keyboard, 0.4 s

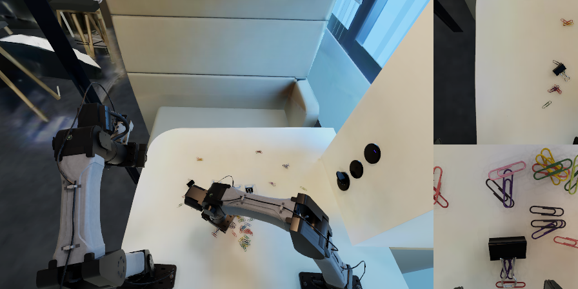R 15 787 269, 7 99 11, 83 0 -55, 53. L -267 531 376, 2 88 47, 100 -1 -2, 92. Camera 846, 1 78 63, 100 -1 0

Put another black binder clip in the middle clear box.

R> r1
